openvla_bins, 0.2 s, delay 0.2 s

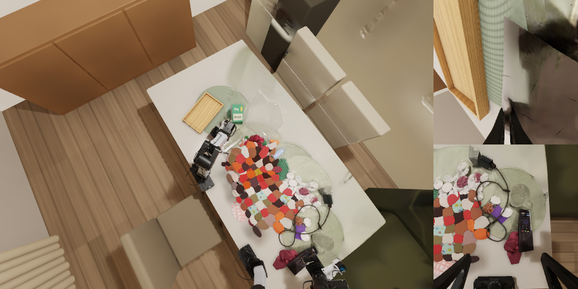R 487 575 898, 40 -5 92, 52 83 -19, 95. L -26 -89 1328, -43 -23 87, 65 59 48, 9. Camera 1313, 0 -21 -98

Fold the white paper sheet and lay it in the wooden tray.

128 128 128 128 128 128 255 128 128 128 128 127 128 0
